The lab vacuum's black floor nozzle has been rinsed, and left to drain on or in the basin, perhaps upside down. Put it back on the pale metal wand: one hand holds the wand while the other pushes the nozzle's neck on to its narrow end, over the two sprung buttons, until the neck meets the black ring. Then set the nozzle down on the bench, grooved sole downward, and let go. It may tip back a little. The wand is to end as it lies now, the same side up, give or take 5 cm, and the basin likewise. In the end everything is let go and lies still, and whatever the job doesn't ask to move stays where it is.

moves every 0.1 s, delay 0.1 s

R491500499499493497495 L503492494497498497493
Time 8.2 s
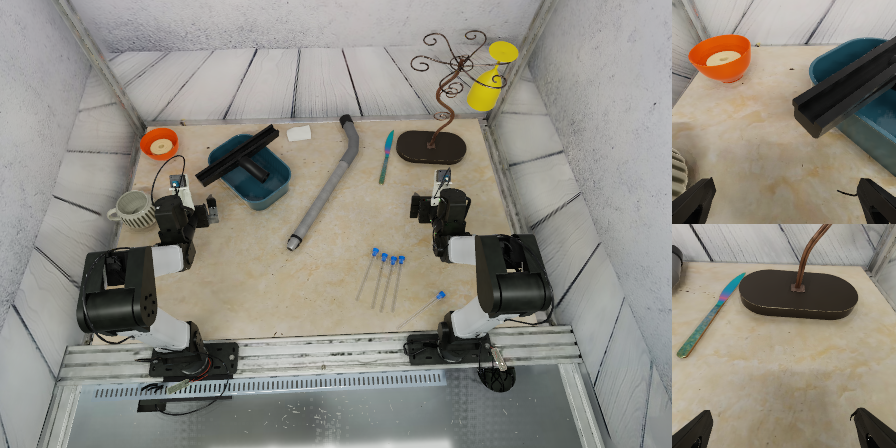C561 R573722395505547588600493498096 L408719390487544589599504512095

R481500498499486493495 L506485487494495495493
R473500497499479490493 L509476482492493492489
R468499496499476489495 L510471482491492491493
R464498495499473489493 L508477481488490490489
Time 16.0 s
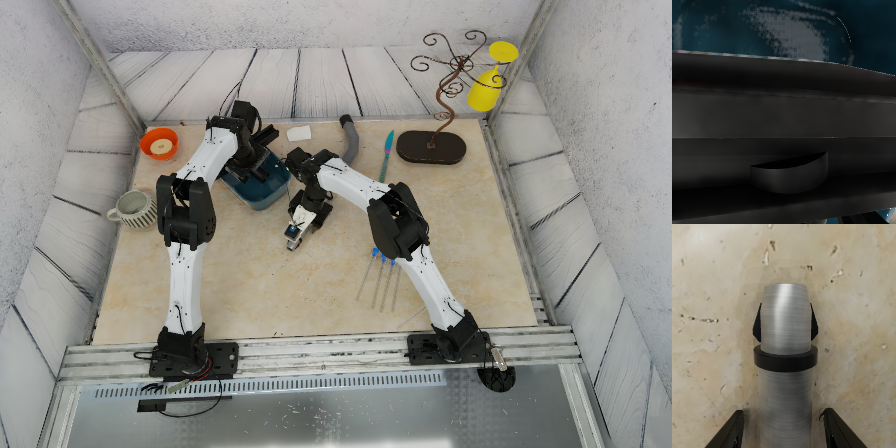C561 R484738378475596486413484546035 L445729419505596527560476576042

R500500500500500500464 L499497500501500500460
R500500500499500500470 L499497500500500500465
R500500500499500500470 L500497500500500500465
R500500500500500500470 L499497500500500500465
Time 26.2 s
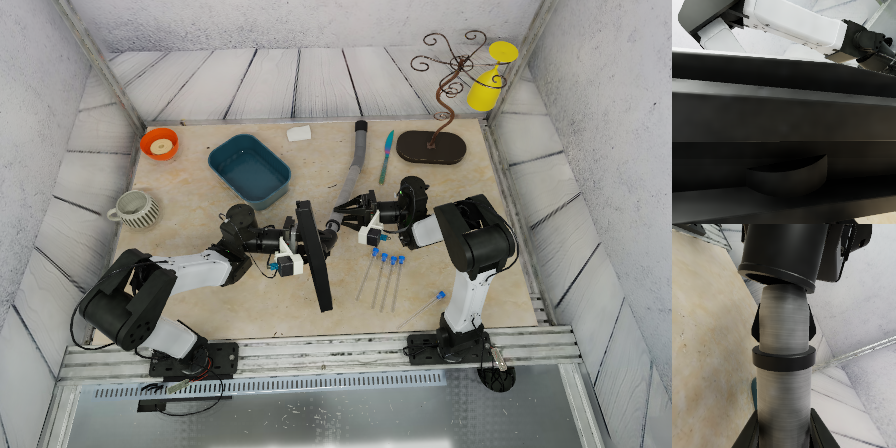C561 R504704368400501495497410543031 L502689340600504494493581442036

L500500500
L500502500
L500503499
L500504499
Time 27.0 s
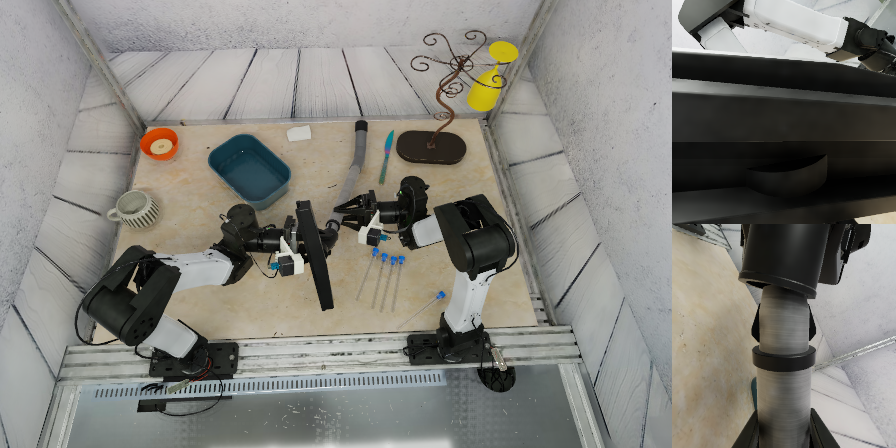C561 R504704368400501495497410543031 L503689341600503494494582443036

L501505505
L501505504
L500505502
L500505501
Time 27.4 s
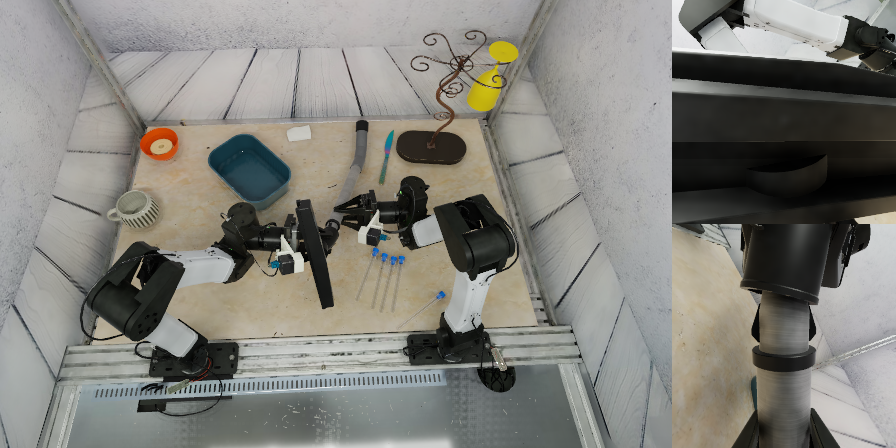C561 R504704368400501496497410543031 L503690342600502493494582444036

L500505501
L500505501
L500505501
L500504501
L500504501
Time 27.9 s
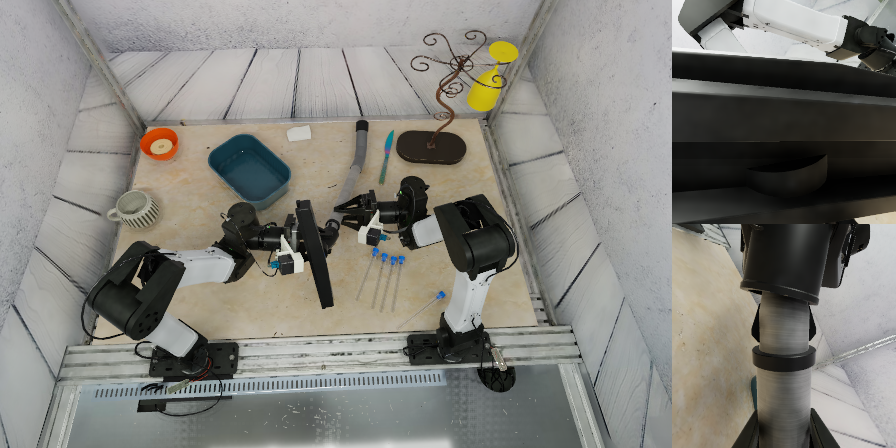C561 R504704368400501496497410543031 L503690342600502493494583445036

L500504501
L500504501
L500504501
L500503501
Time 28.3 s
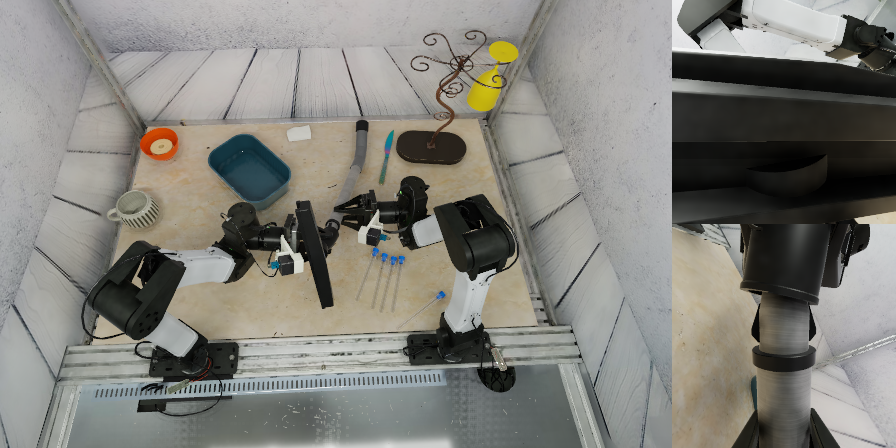C561 R504704368400501496497410543031 L503690342600503493494583445036

L500503501
L500503501
L500503501
L500503501
L500503501
L500503500
R499499498 L501506505503498499490
R499499497500498500490 L502508510509497498490
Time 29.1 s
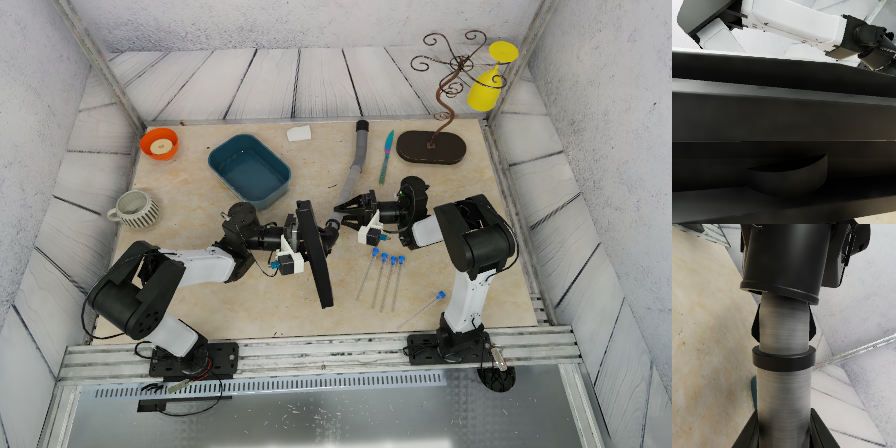C561 R504704368400501496497410543031 L503690342600503493494583445036

R499498496 L502511514511495498490
R497497492500496501490 L501511517512494499490
R495496488500493501490 L501512521509492500490
R494494484500491501490 L500513524506490500490
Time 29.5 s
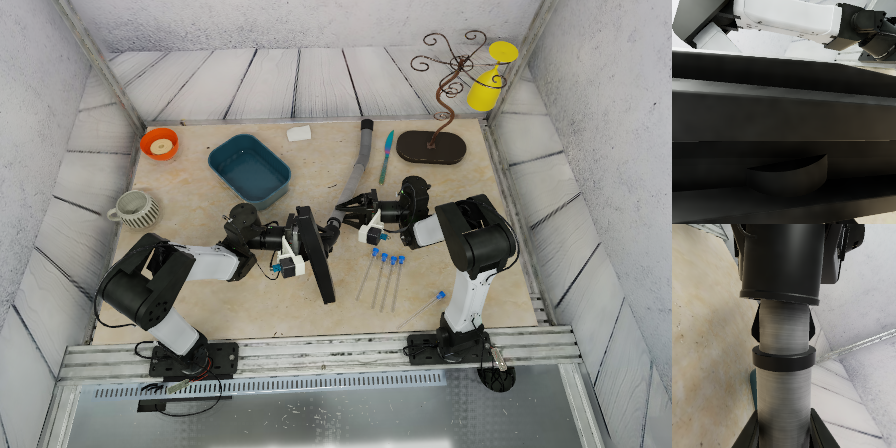C561 R505704370400502499498409542031 L504692345600501495497589455036

R494494483500491502490 L499512520503491501490
R493493482501490502490 L498510520502491501490
R493493481501489502490 L497510520500490501490
R493492480501489502490 L497510520499490502490
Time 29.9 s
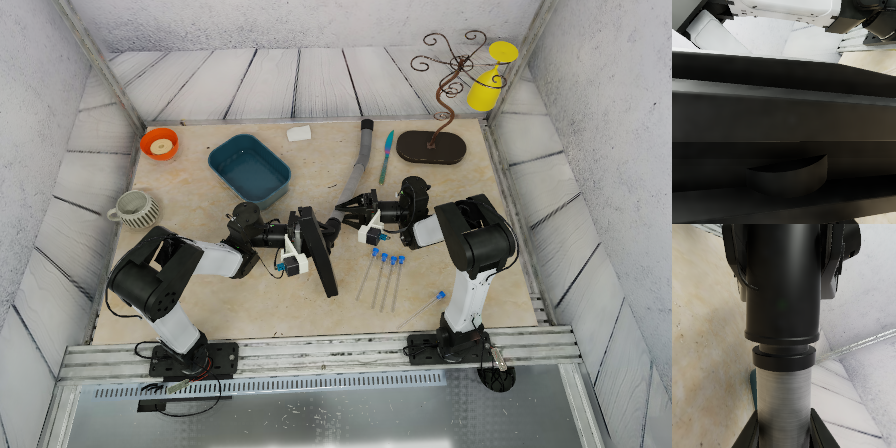C561 R505705370400502499498409542031 L504694348600501497498591459036

R494493482501490502490 L497507515499492501490
R495494484500491501490 L497506512499494501490
R495494486500492501490 L497504509499495500490
R495495488500493501490 L497502507500497500490
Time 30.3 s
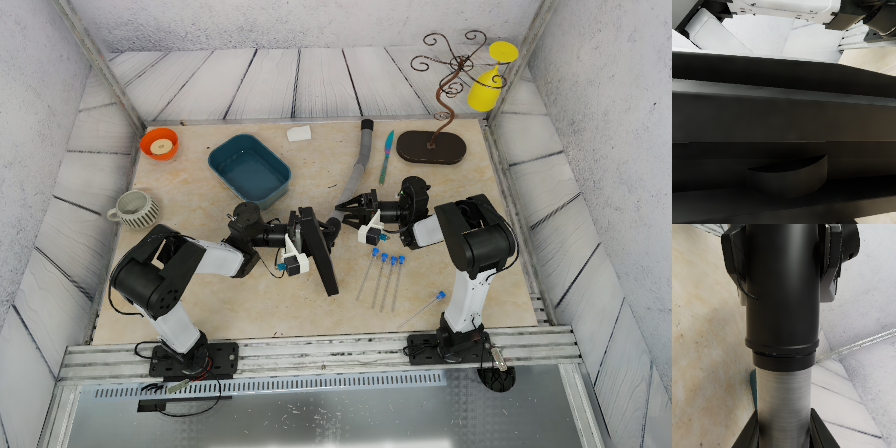C561 R505705370400502499498409542031 L505694348600501497498592460036

R496496490499494501490 L498501504500498500490
R496496492499495501490 L498500501501499500490
R497497494499496501490 L498499498501501499490
R497497494499497501490 L499499498
R497497494499496501490 L499499498
R497497494499496501490 L499498498
R496497494499496501490 L498498498
R496497494499496501490 L498499498
R497497494499496501490 L499499498
R497497494499497501490 L499499498
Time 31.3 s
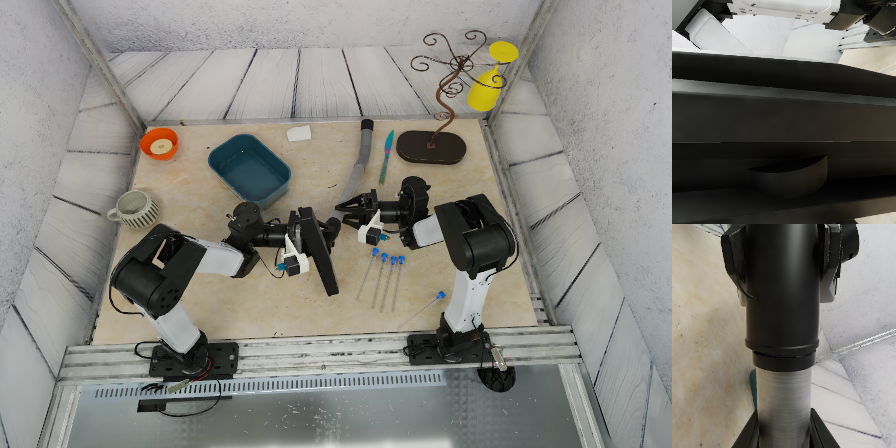C561 R505705370400502499498409542031 L504694348600501497498592461036

R497497494499497500490 L499499498
R497498494499497500490 L499499498
R497498495499497500490 L499500498
R498498495499497500490 L499500498
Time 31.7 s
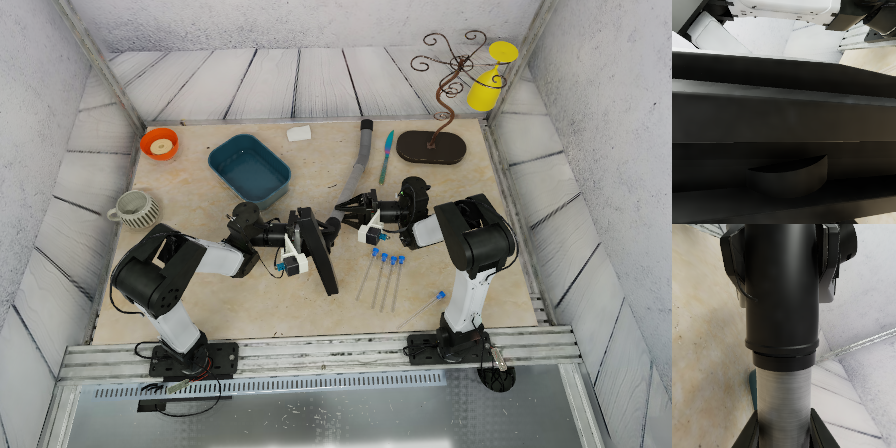C561 R505704370400501499498409542031 L504694348600500497498592461036

R498499495
R498499496
R499499496
R499499496
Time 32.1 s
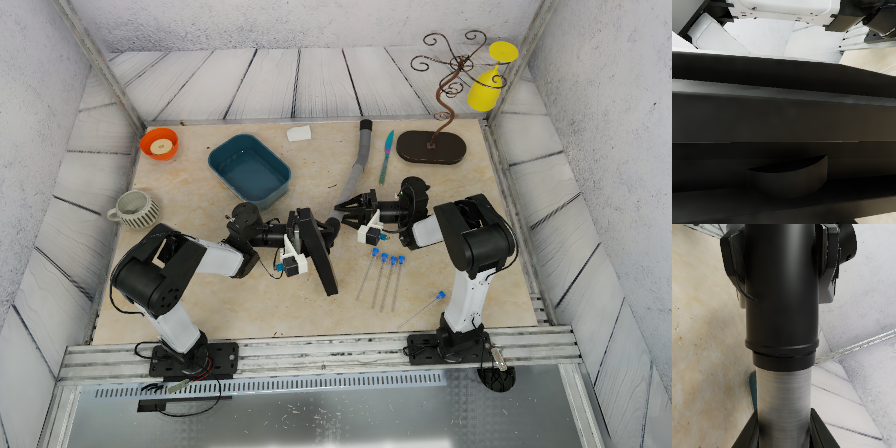C561 R504704369400501499498409542031 L504694347600500496499592461036

R499499497
R499499497
R499499497
R500499498
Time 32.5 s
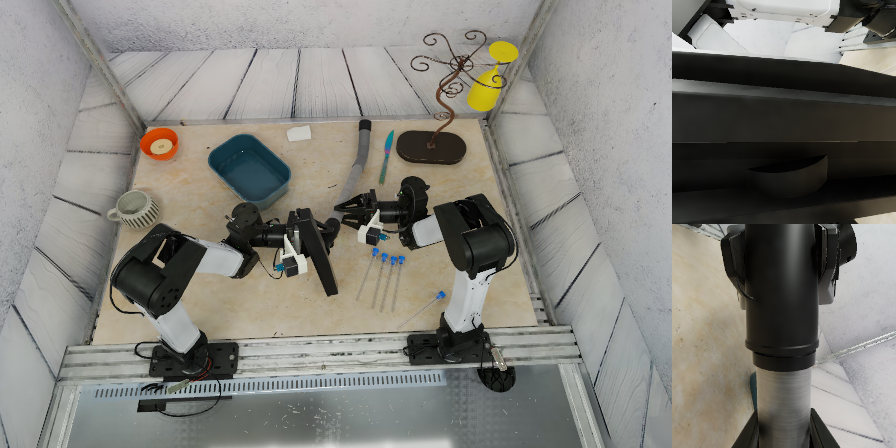C561 R504704369400501498498409542031 L504694347600500496499592462036

R500499498
hold
hold
hold
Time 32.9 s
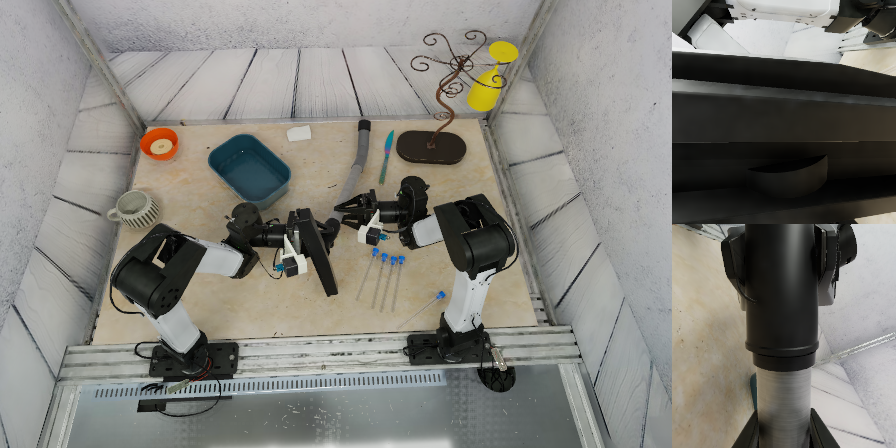C561 R504704369400501497498410543031 L504694347600500496499592462036

hold
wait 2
L501500500500500500529
L501500501500500500529
L501500500500500500526
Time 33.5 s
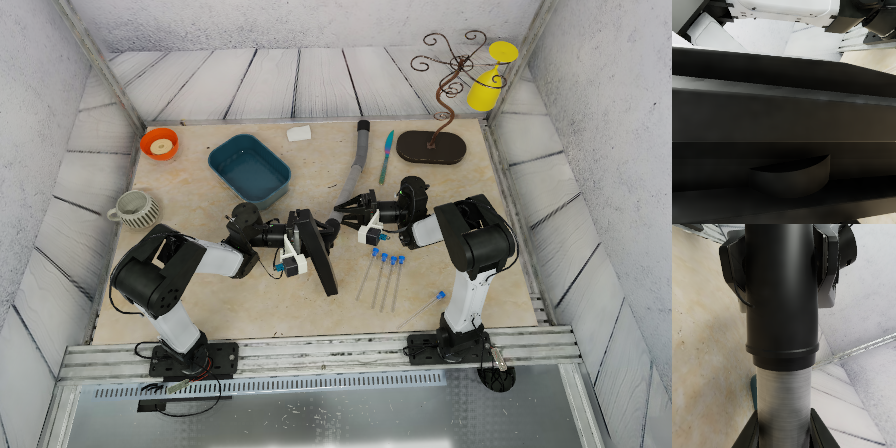C561 R504704368400501495497410543031 L504695348600501497498592460051

R502502505 L500496498503502499500
R503503510501506500490 L500495497505502498500
R503503512501507500490 L500495497505502498500
R503503511501507500490 L500494497505502498500
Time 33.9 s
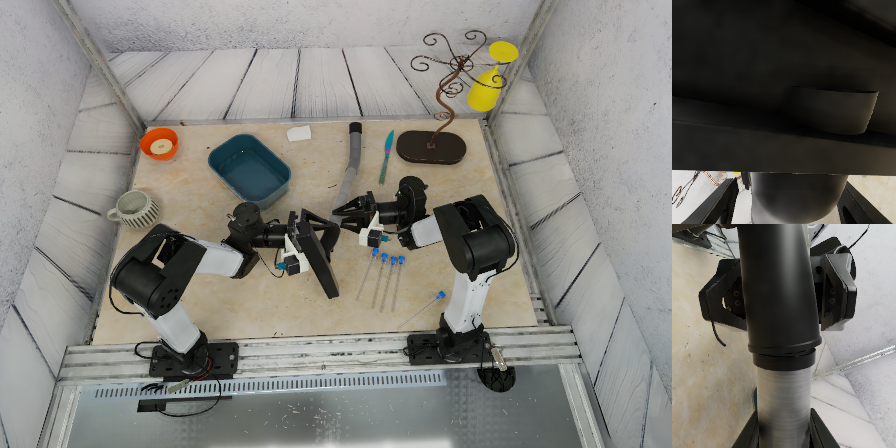C561 R503703365400501491495410544031 L504696348600502498498590457064

R503503511501506499490 L490495498505502498505
R503504510501506499490 L480496499504502498505
R502504509501505499490 L467499500503501500500
R501504508501505499490 L459500499
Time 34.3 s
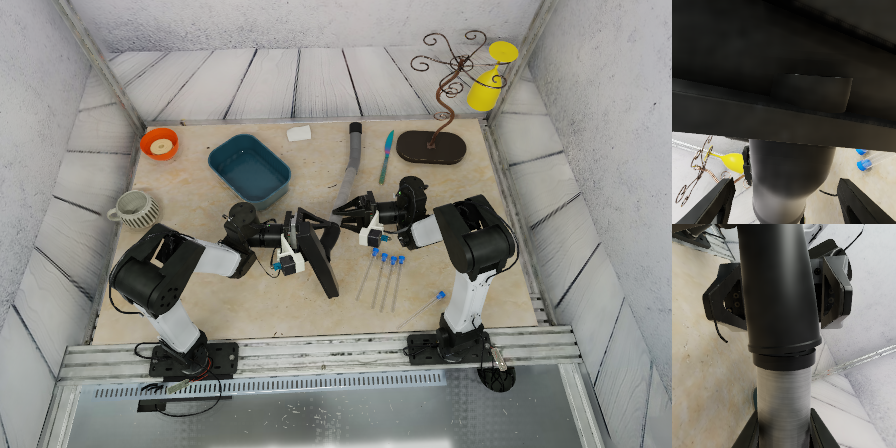C561 R503703365400500491496410544031 L501696349600501498498591458068

R501503508501505499490 L471496496503502500500
R502503506501504500490 L475508491502500505490
R502502504 L476519487501498510490
R501502502 L472529485499496513495
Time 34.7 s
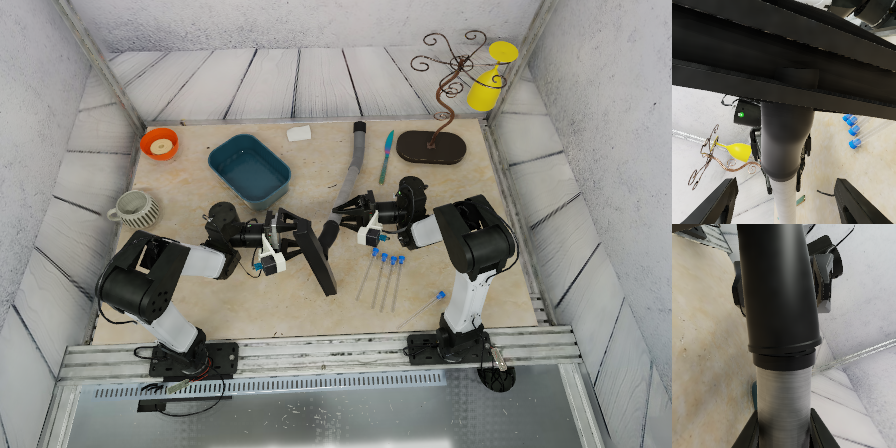C561 R503703367400501495497410543031 L490697348600504501497592461059

R500501502500500499490 L468536485498494516489
R499501502 L469542482495494519489
R499501502500500498490 L472540481495494518494
R495500503499499495490 L472536475494493521488
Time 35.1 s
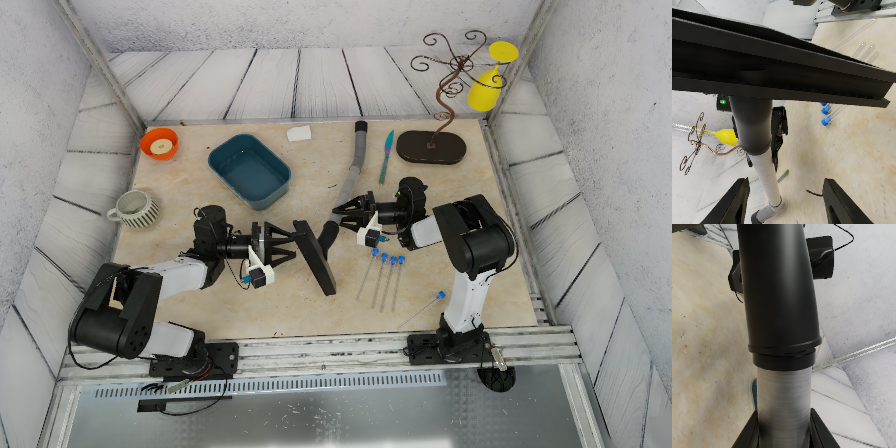C561 R503705367400502495496409542031 L480704344598518510487591462049

R492500505498499492490 L470535468493493524488
R492498504497499493490 L477527472494495520493
R488499503496499491490 L477524467493495521488
R485501501496498489490 L476524462491494524488
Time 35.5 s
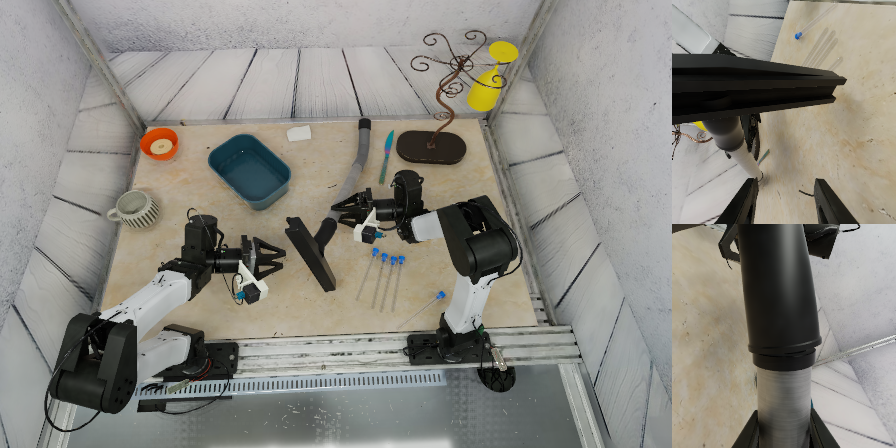C561 R503706370400508498492410542031 L475708338593533516475589461034

R486499499496497491490 L480518467492495519494
R485500497495496488490 L479516465492494521487
R484501496494495486490 L477517463491493523488
R480502497493495482490 L476515463491493525486
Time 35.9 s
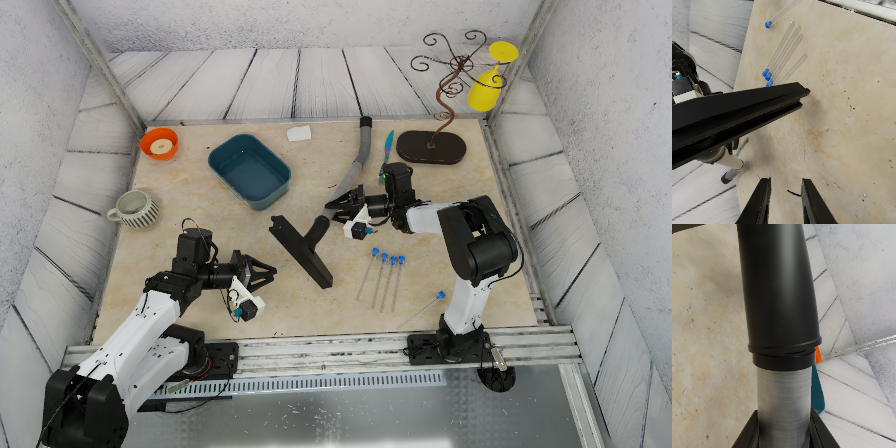C561 R498709374403523499479413544031 L469712328583552520460580455014

R479503496492494480490 L476510467494492525492
R480508495493493479490 L478510475493491524492
R480511495494493479490 L478514480492490524500
R482513494495492480490 L480513490494489522500
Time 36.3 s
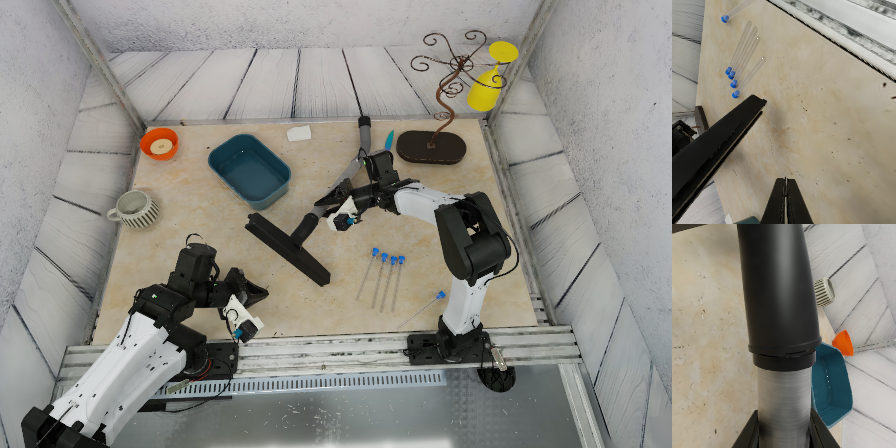C561 R492712376411545497459423549031 L465714318569569521445569453000

R483511493494492480490 L483509497496489520500
R484510492494492481490 L487507504498489517500
R484508491494492482490 L490507509499490516500
R485507490494492482490 L493506512500491515500
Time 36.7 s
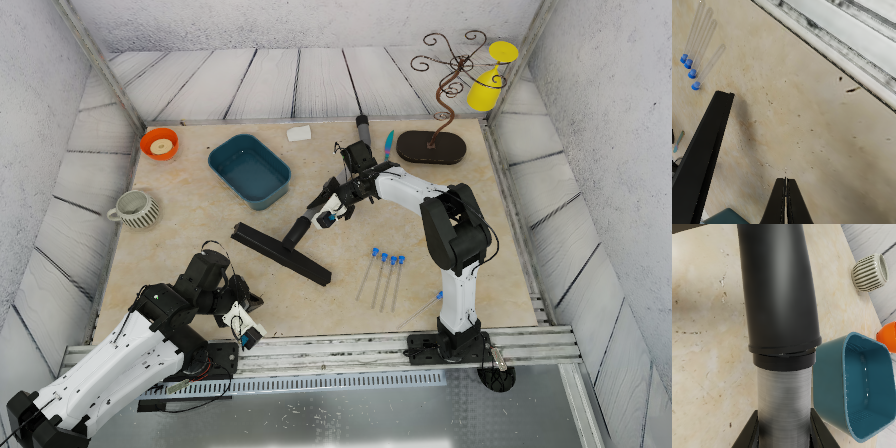C561 R489719378426566492440438551031 L462718317554581522436556447000

R486506490494492482490 L495504513500492514500
R487505490494492482490 L497502513501493512500
R488504490494492482490 L498501514502493511500
R489503490494492482490 L499500514503494511500
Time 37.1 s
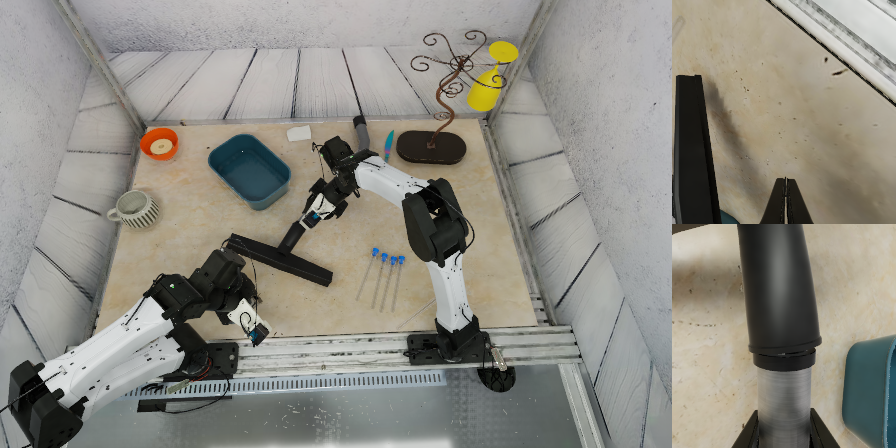C561 R487724378442580487427455552031 L460722319541589522431545443000

R490501490494492482490 L500499514503494511500
R491500490495492483490 L501498515503494510500
R492500489495493484490 L501499515503494510500
R493500487497494488490 L501499515503494510500
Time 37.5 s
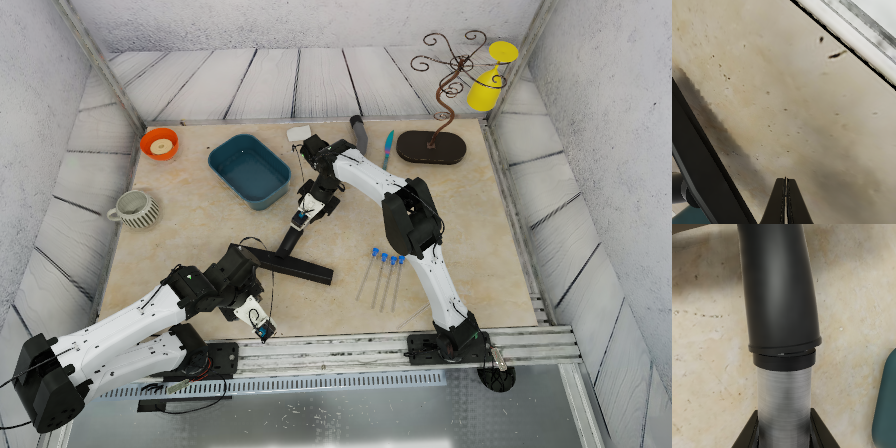C561 R485730380464591482417477551031 L460725322526594523428534440000

R494501486499494491490 L501500514503495510500
R494501487501495495490 L502502514503496508500
R492500489502496498490 L503503514503496506500
R490498491502496501490 L504501512503497503500
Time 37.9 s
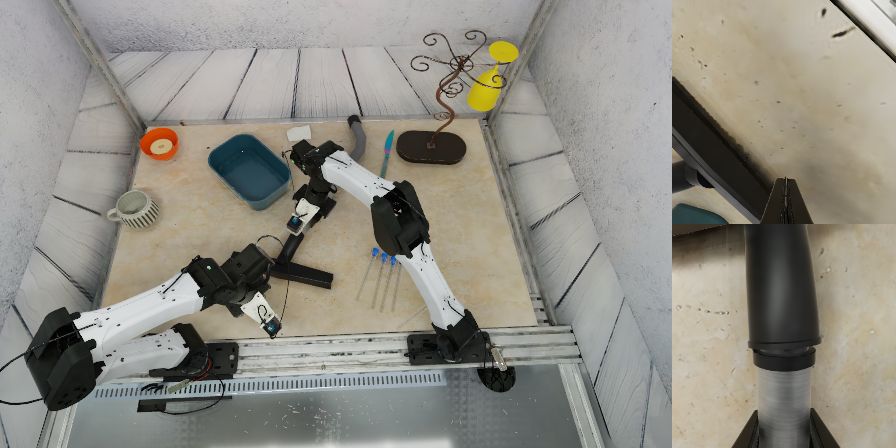C561 R486734379473595481414486550031 L459728324514596522426525438000

R490498492503496501490 L506500511503498501500
R490497492502496502490 L507499509503499499500
R490497492502496502490 L507500508
R490497490502496502490 L506502508
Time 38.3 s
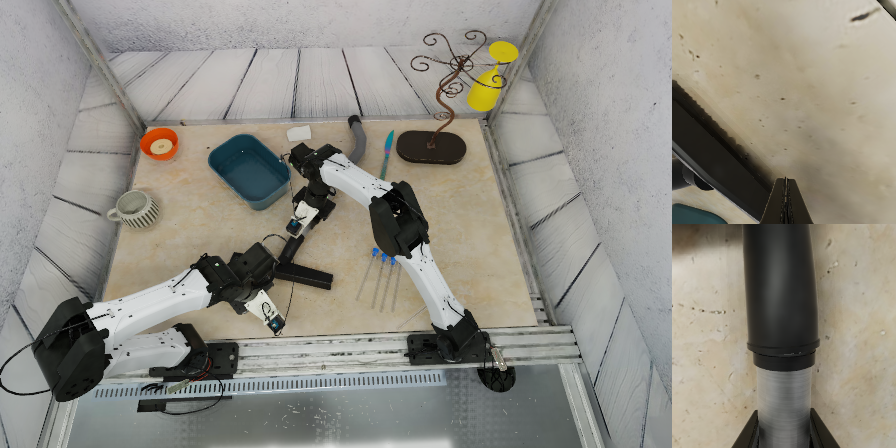C561 R486736379475595483414486550031 L460730327512596524426525437000

R490499489502496501490 L505504507
R490500489502496501490 L503504505
R490499490501496500490 L501503503
R490499490501496500490 L499502501
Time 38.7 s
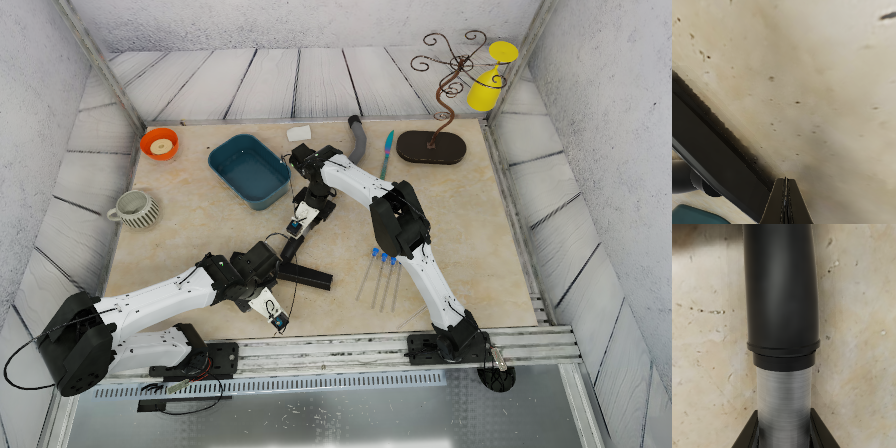C561 R486736379474595484414485550031 L462731329513596526427527437000

R490499490501496500490 L498502500
R490499489501496500490 L497502499
R490499490501496500490 L496502499
R491499490501496500490 L496502499
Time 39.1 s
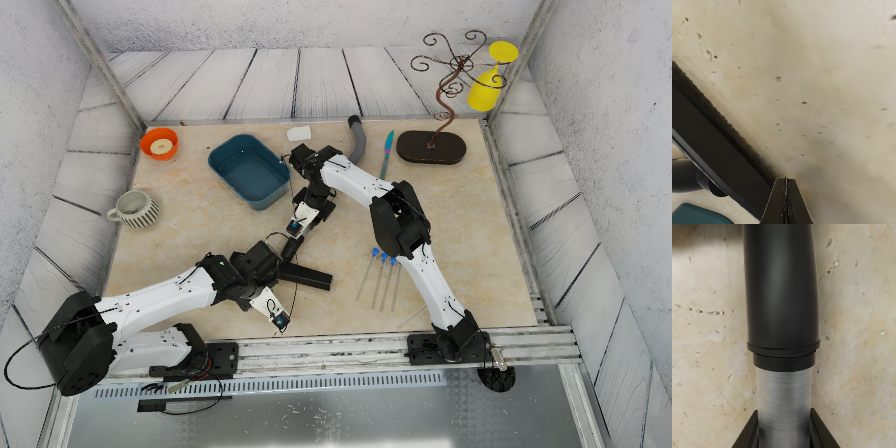C561 R485736378474595484415485550031 L462731329514596526427527438000

R494499492501496500490 L496502499
R497499494500496501490 L497502498
R500499497 L497502498
R502499498 L497501498
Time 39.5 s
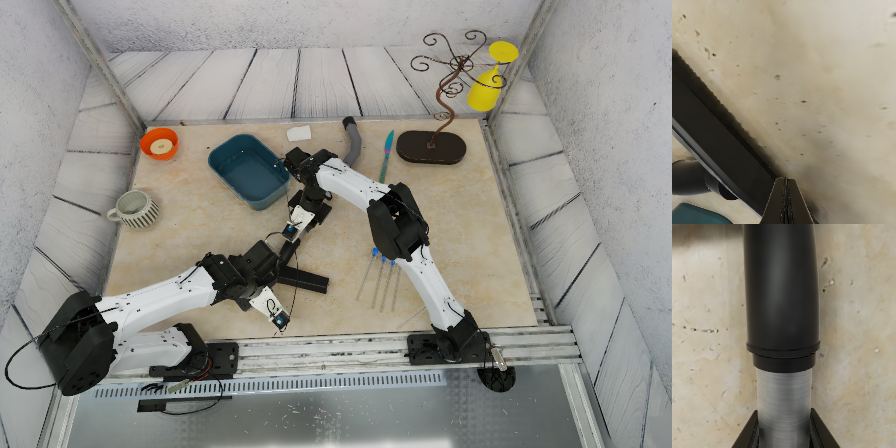C561 R483736376474596485414484548031 L462731329513596526427527437000

R502499498 L498501498
R502499498
hold
hold
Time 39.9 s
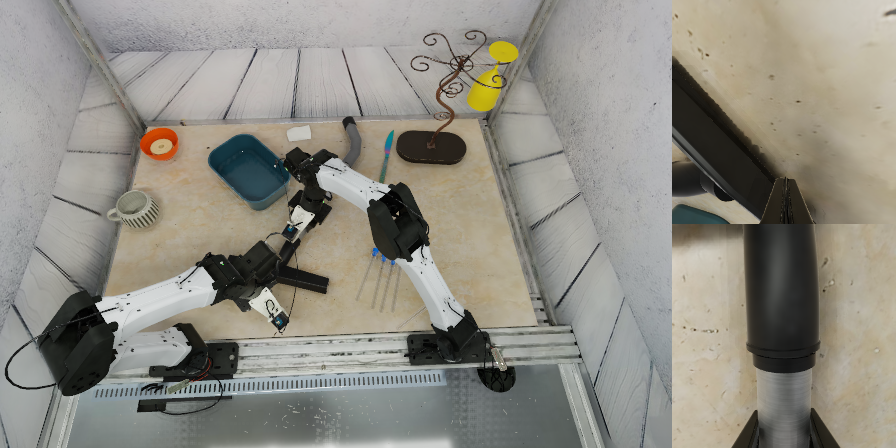C561 R483736376474596485414484548031 L461732329512596525427526437000

hold
hold
hold
hold
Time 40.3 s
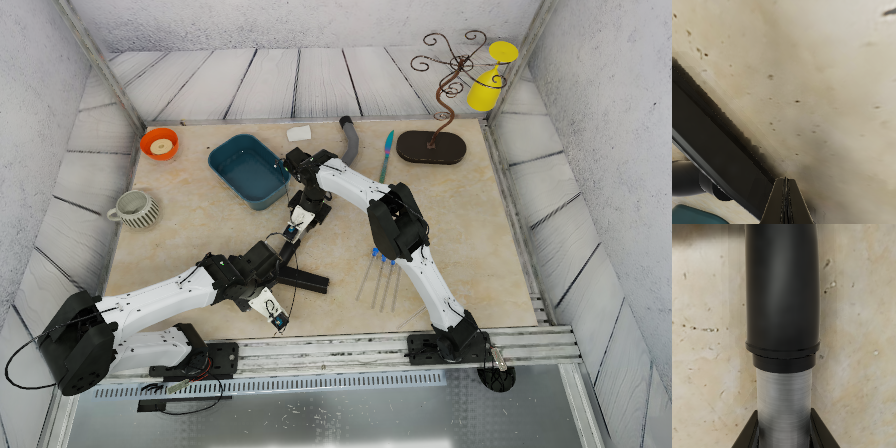C561 R483737376474595485413483545031 L461732329512596525427526437000

hold
hold
R501498500 L505503508500499500500
R501497500 L510507515501498500500
R500496496498501500490 L516502522504498497500
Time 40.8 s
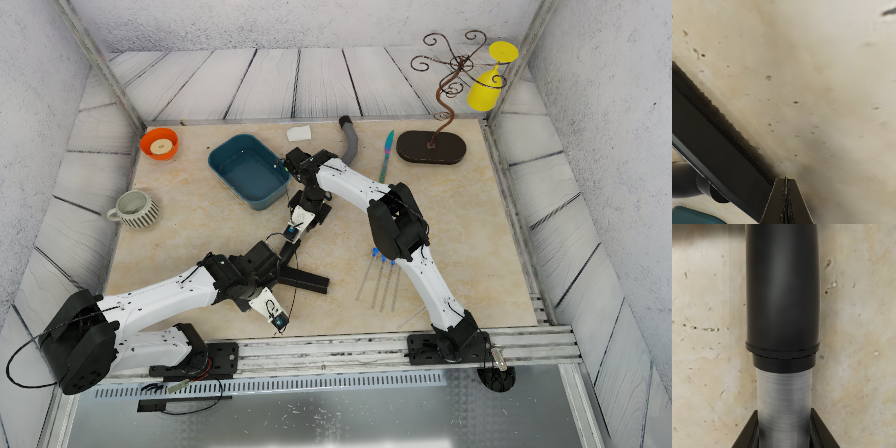C561 R483737376474595485412483545031 L461733329510597524426524437000

R498496492496500500490 L522492528508498492500
R494495483493499501490 L527481532512498488500
R490494474490498502490 L529476534514498487500
R486493466487497504490 L529475534514499488500
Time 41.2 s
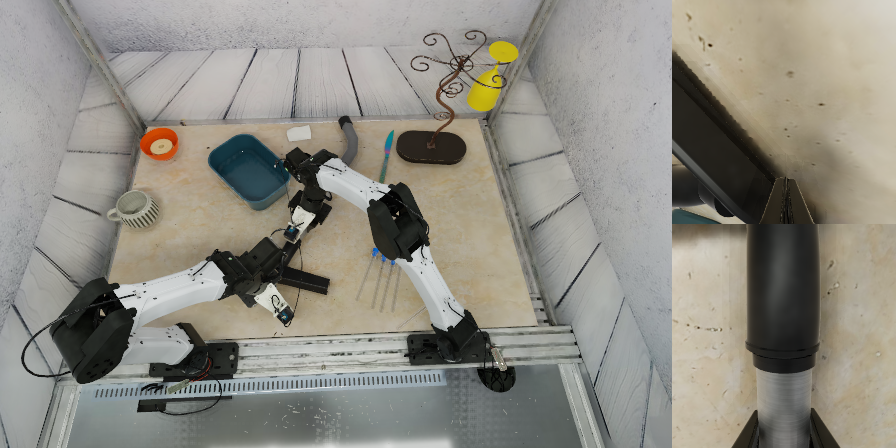C561 R483736376475596485412484545031 L464734334513595529429529436000

R482492458484497505490 L528475535514498488500
R482492458484497505490 L528476533514499488500
R482493458484497505490 L528475533514498488500
R482493459484497505490 L527475533514498488500
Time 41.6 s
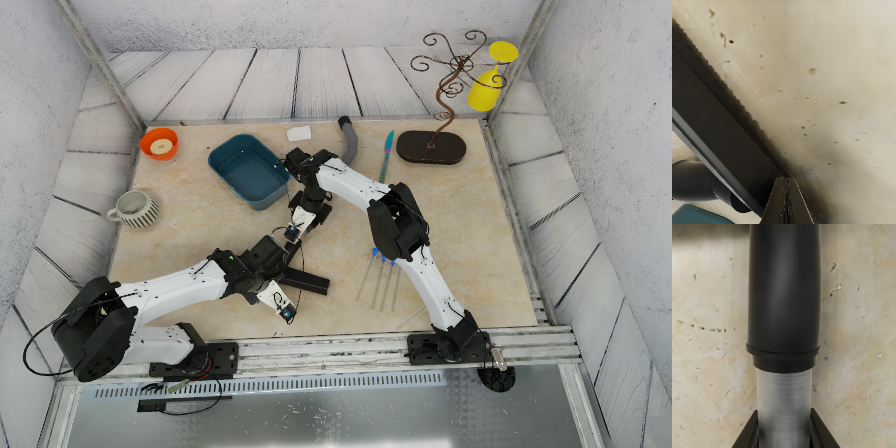C561 R483736376475596485412484544031 L465734335513595529428529436000

R482493460484497505490 L527475532514498488500
R486494469487498504490 L521480524510499491500
R489495476490499503490 L516484517507499493500
R491495482492500503490 L512487513505500494500
R493496486494501502490 L509490509503500496500
R494497490495501502490 L507492506502500497500
R495497492496501502490 L504493504501500498500
R496497495497502501490 L502494502500500499500
R497497497498502501490 L501496500
R498497499 L500497498499500500500
R499498502499502501490 L499498497498500500500
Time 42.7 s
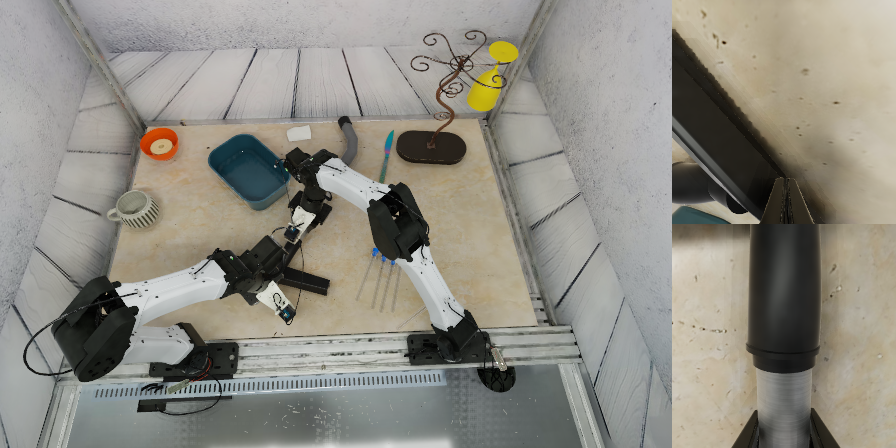C561 R483736376475596484412484544031 L464734334512595528428527436000

R500498504500503500490 L498499495497500501500
R500498504 L500498497
R500498504 L501497498
R500498504 L503497500
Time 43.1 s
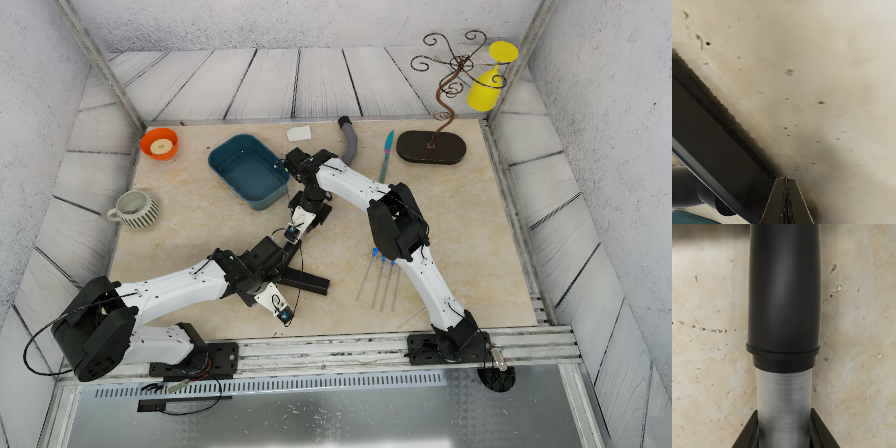C561 R483736376475596484412484544031 L463735333510596525427524436000

R500498504 L504496500
R500498504 L505496501
R500498504 L505496501
R500498504 L505496501
R499498504 L505496502
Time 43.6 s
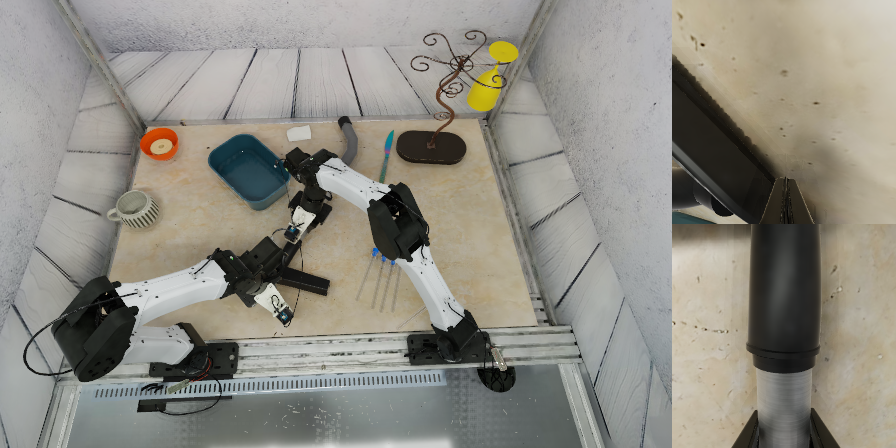C561 R483736375475596484412485544031 L463735332510596525427524436000

R499499505 L504496502
R499500505 L503497502
R499501505
R499501505
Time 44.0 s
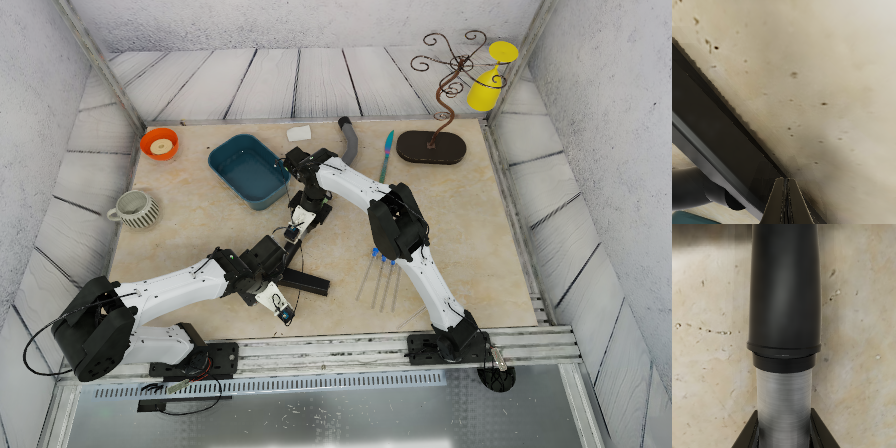C561 R483735375475595483412485544031 L464734333511596525427525436000

R499501505
R499502505
R499502505
R499502505
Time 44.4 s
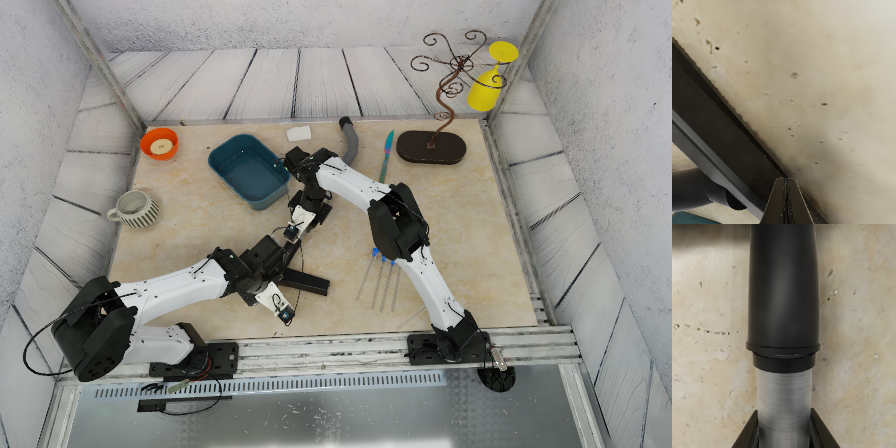C561 R483735375475595483412485545031 L464734333511596525427525436000

R500502504
R500502503
R501502502
R501502501
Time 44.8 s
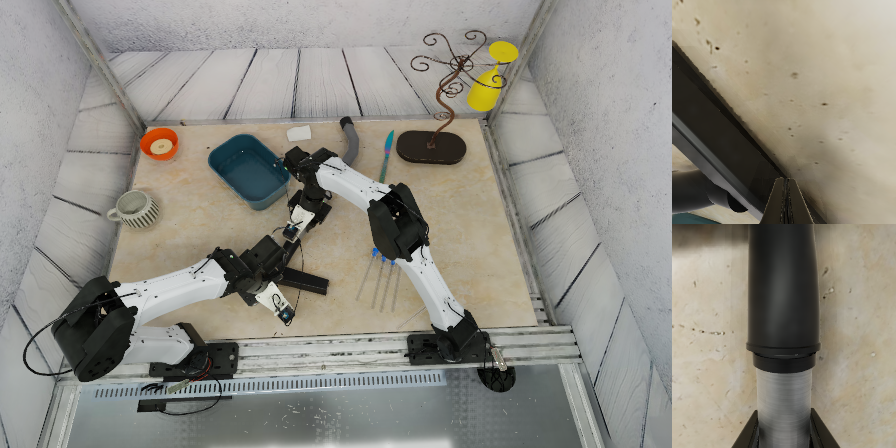C561 R483735376474595484413484546031 L464734333511596525427525436000

R501503500 L496495494
R501505500 L493491488
R502506500 L492480486501500499516
R502507500 L491474486500500500516
R502507500 L491469487499500502530
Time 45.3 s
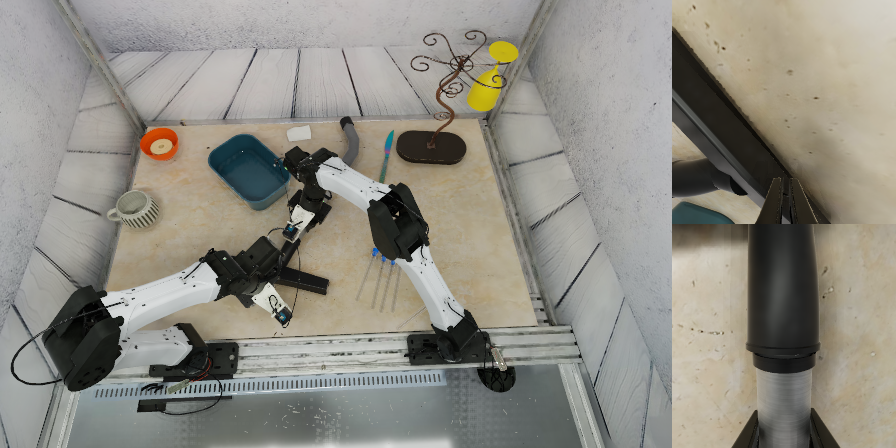C561 R483735376474595484413484546031 L463730331513596526428527436009

R501507499 L492466489499500502518
R502507499500499499518 L491469488499500503524
R502507499500499499518 L489472487498500504515
R503503500500499499522 L489484489498500504508
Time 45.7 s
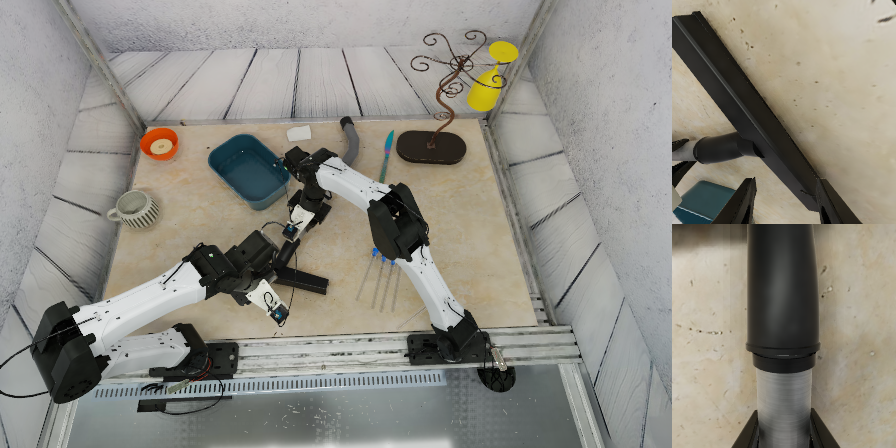C561 R482735377473595486413482547047 L462717328515595527428529437047

R505499497498498499507 L491493493499499504500
R510485495497498499500 L492501495499499504500
R513475495497498499500 L495502497
R514469496 L497501498
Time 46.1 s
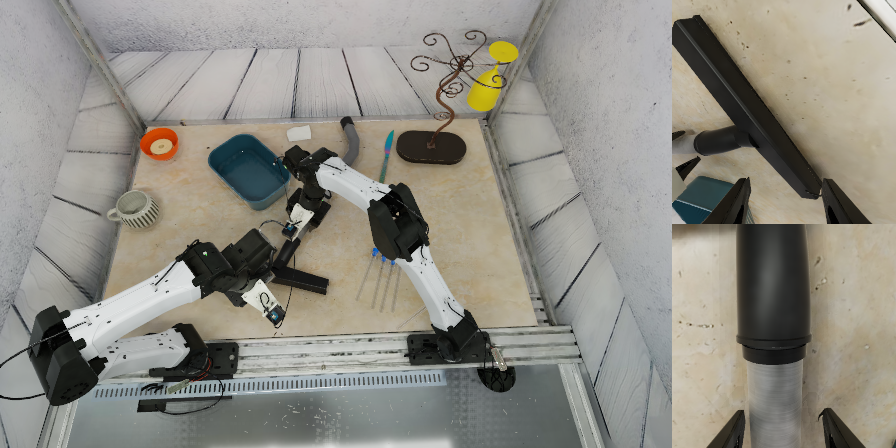C561 R482734377474596487413483547053 L461715327513596525428526436047

R516468495 L498501499
R516469492499497500500
R515469490499497501500
R512467490500496502500
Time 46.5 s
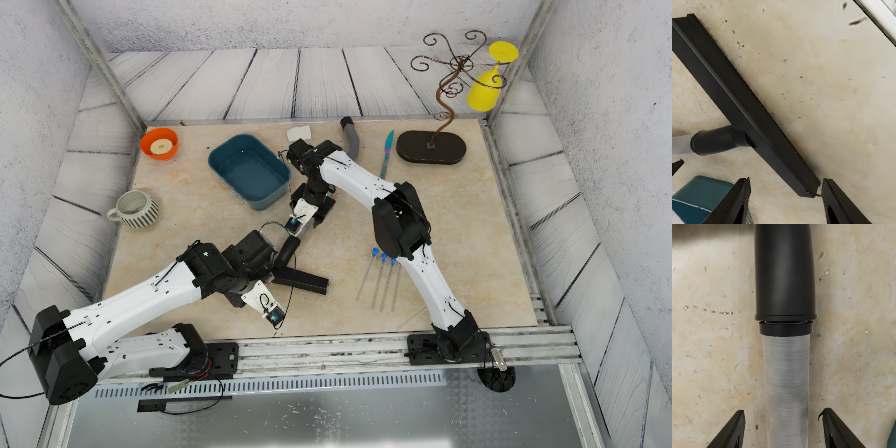C561 R486730378475596486414485548053 L460715326511596525428525435047

R512470489500496502500
R511475489499496501500
R511479489498497501500
R511480489498497501500
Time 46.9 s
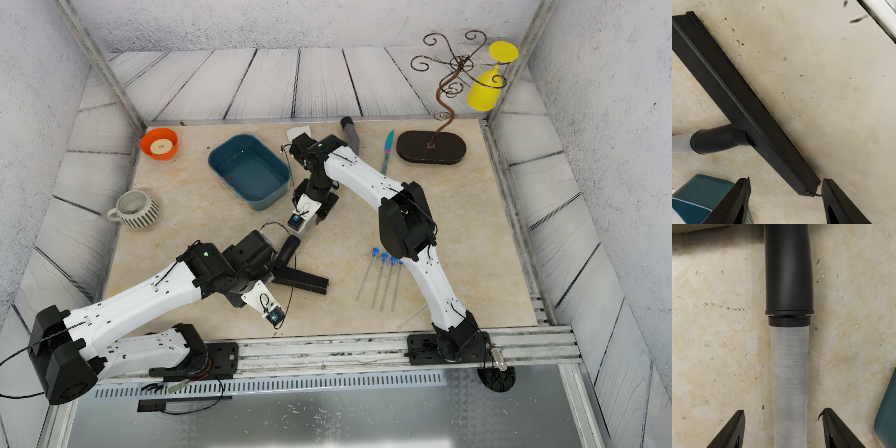C561 R487725378475596486414484548053 L460715327511596526428525435047

R511478490499497501500
R509478491499497502500
R508480491499496502500
R506484491499496501500
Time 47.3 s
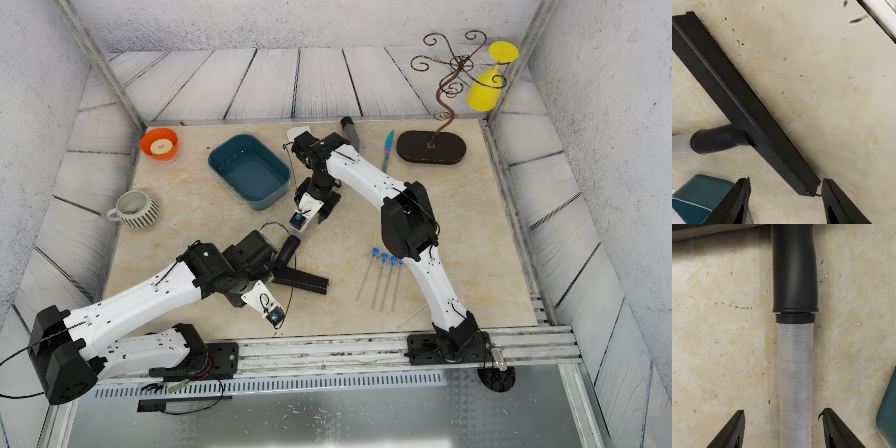C561 R489723377475596486414485548053 L460715327511596526428525435047

R505485491499496501500
R505485492499497502500
R504485492500497502500
R503486493500497502500
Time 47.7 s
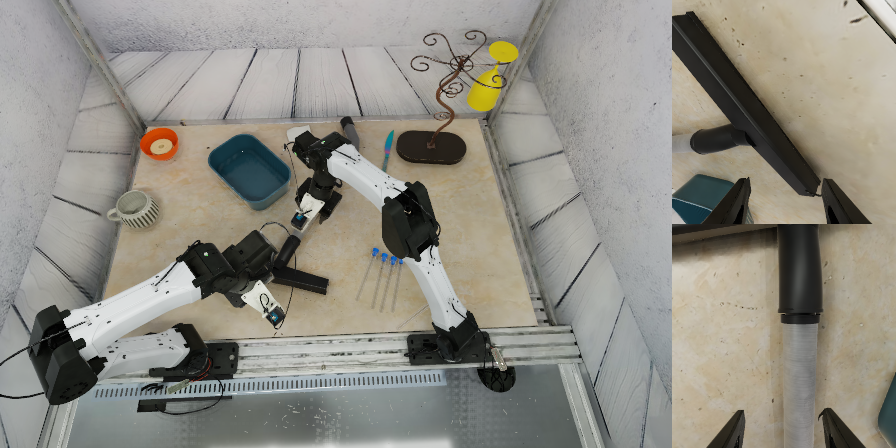C561 R490722377475596486413485547053 L460715327511596526428525435047

R502490494
R501497496
R500502498
R499503499
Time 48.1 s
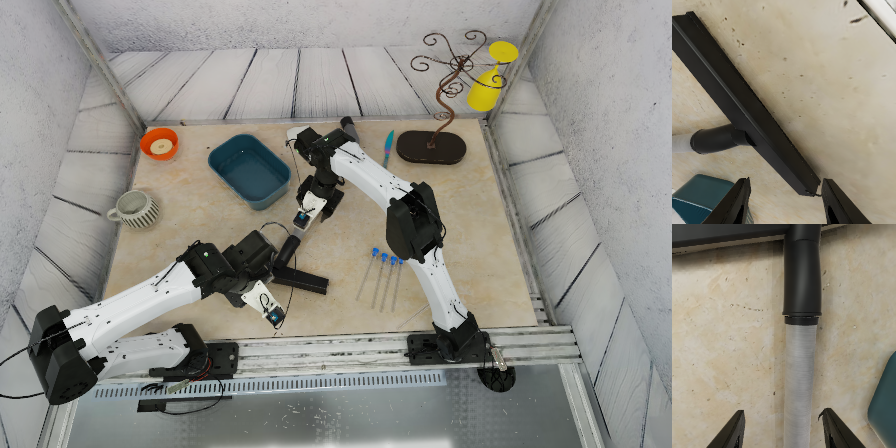C561 R491719376475596486412483545053 L460715327511596526428525435047

R499503499
R499503500
R499503500
R500503500
